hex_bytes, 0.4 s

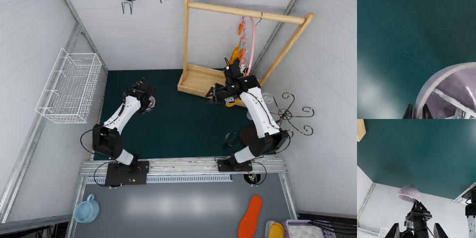R 150 695 468, -59 78 18, 0 23 -97, 33. L -230 826 494, -28 90 33, 53 -14 83, 10. Camera 985, 0 89 45, 100 0 0

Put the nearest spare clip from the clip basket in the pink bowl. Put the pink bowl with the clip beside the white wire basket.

8048078057F9802804A3C9B16D892787D82C6CFF10
